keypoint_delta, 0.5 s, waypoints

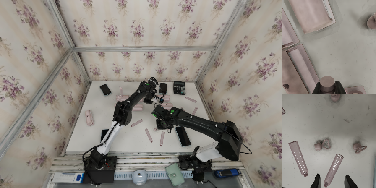R 153 758 337, -3 97 23, 99 0 13, 33. L 93 800 567, 23 96 14, -38 22 -90, 20. Camera 875, 1 77 63, 100 -1 0

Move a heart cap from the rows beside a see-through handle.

R500500500495500500504500501 L498490473510497478485510476
